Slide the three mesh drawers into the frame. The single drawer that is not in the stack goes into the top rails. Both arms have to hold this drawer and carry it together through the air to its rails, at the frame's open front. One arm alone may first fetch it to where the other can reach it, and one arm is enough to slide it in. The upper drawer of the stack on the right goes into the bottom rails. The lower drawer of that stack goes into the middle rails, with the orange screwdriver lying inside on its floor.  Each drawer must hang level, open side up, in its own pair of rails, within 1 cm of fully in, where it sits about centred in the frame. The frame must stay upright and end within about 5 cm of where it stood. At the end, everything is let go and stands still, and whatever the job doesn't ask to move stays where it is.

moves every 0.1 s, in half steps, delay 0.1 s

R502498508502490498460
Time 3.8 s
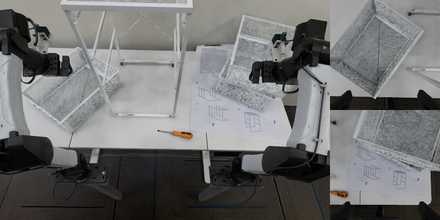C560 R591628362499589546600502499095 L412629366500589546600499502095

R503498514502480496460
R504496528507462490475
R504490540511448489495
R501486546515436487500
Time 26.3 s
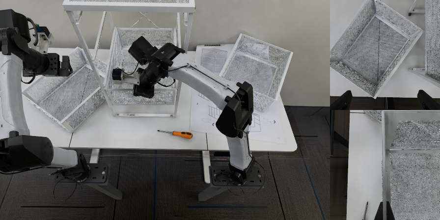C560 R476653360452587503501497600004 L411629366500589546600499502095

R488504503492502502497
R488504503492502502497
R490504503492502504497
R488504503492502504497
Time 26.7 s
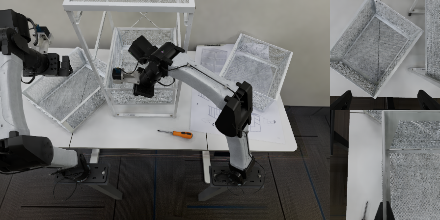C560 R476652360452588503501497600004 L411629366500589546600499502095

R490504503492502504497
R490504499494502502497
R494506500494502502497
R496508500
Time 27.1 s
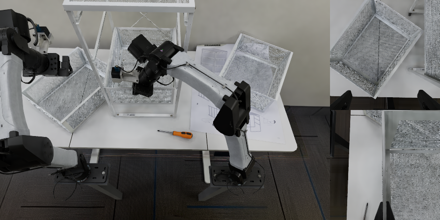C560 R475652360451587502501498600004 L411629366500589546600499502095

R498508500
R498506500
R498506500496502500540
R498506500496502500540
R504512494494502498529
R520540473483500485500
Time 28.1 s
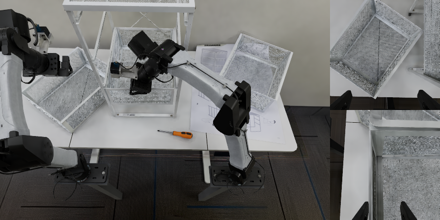C560 R474650364447585506502494600045 L411629366500589546600499502095

R509494484500500494500
R502468492514500497500
R500428494532498500500
R500390496548498503500
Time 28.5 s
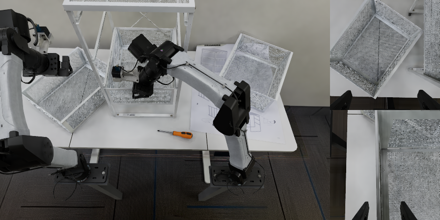C560 R476652362451587503502497600045 L411629366500589546600499502095

R517366479558500505500
R538352462562500507500
R551390445552502505500
R547438439538504502500
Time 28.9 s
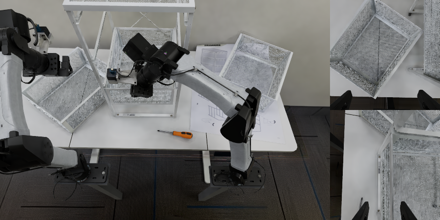C560 R477639355452585521499476597045 L411629366500589546600499502095

R539484442528506498500
R520496469520508499500
R510502472518510501500
R506502470520512505500
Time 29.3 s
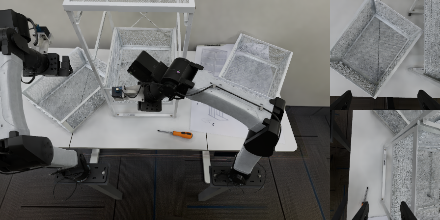C560 R484639343457586527496468595045 L411629366500589546600499502095

R511510453518510503500
R506494464518510507500
R511498477516512507500
R517508481516514505500
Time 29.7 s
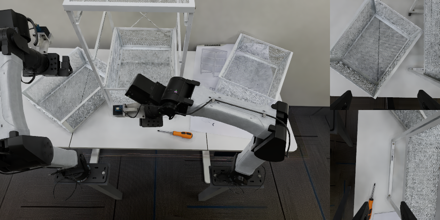C560 R486646334463588531494465593045 L411629366500589546600499502095

R526526469514514501500
R515510479514512503500
R522510493510514505500
R532514506508516502500
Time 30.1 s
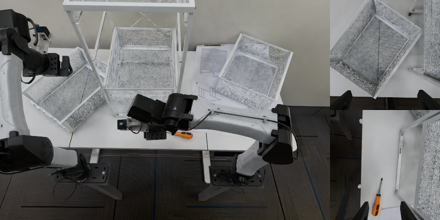C560 R491655328469589533495464593045 L411629366500589546600499502095

R548532505504518498500
R534518506504514500500
R535518512502514500500
R539520518500516500500
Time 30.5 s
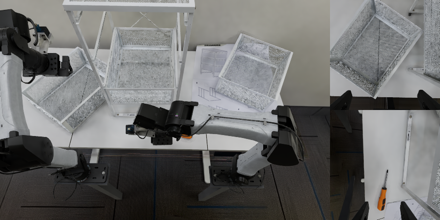C560 R498662327477592533498466594045 L411629366500589546600499502095

R553532519498518496500
R539520518498514500500
R539520520496514500500
R541522522494514500500
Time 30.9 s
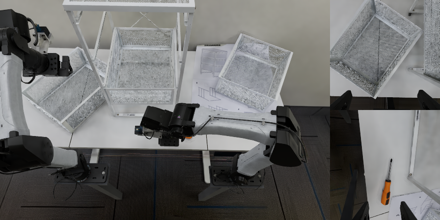C560 R507671328487594531502469595045 L411629366500589546600499502095

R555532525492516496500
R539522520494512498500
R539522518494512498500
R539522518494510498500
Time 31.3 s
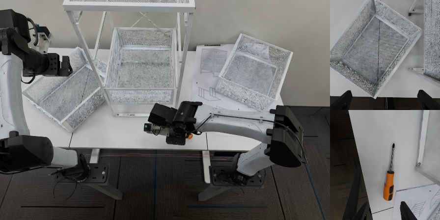C560 R515678331495597526509475596045 L411629366500589546600499502095

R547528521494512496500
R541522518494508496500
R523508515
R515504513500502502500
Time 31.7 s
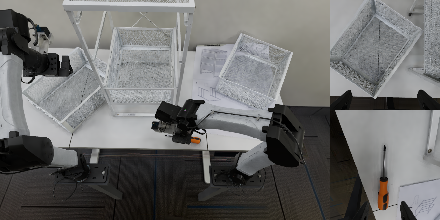C560 R523684333502598520515480597045 L411629366500589546600499502095

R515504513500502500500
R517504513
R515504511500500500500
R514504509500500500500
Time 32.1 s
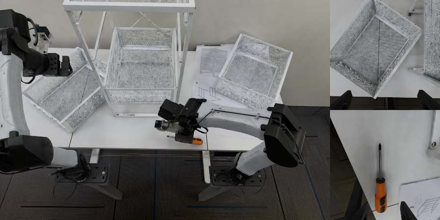C560 R526686334504598517518482597045 L411629366500589546600499502095

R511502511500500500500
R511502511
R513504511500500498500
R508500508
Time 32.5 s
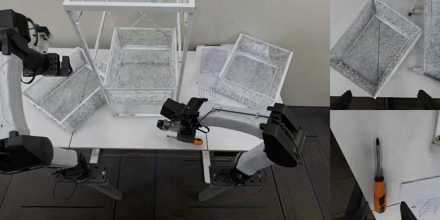C560 R528687334505599516519484597045 L411629366500589546600499502095

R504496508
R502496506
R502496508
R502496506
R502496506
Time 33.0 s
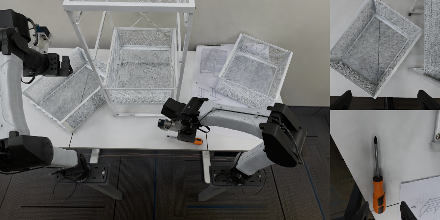C560 R529688335505599516520484597045 L411629366500589546600499502095

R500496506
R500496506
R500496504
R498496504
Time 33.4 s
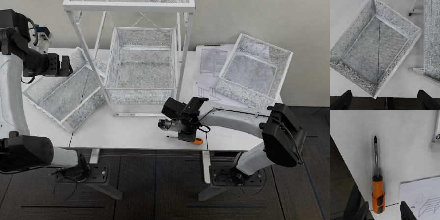C560 R529688335505599515519484597045 L411629366500589546600499502095

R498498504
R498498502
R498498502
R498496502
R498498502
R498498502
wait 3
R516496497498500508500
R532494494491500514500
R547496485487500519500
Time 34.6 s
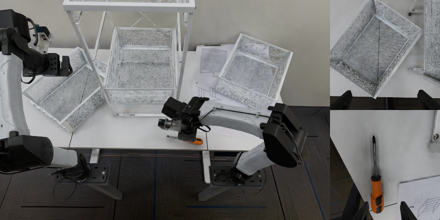C560 R530687336504599516519483597045 L411629366500589546600499502095

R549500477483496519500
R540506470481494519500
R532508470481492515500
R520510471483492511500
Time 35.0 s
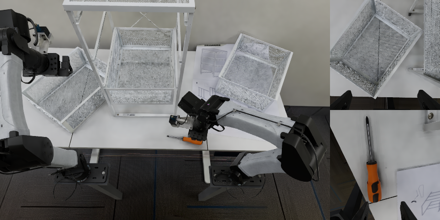C560 R538685335495599513523488597045 L411629366500589546600499502095

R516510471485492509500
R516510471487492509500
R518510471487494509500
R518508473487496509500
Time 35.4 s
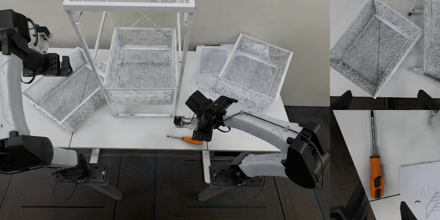C560 R541686334490599510522493597045 L411629366500589546600499502095

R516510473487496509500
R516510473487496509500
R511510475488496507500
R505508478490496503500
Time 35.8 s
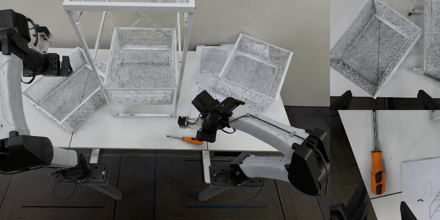C560 R543686333486599508523495597045 L411629366500589546600499502095

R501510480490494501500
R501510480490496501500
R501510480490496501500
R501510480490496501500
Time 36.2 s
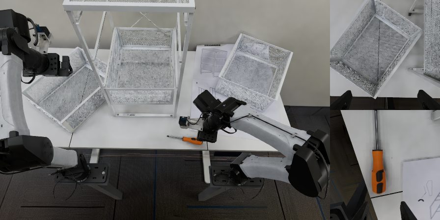C560 R543686332485599508522496597045 L411629366500589546600499502095

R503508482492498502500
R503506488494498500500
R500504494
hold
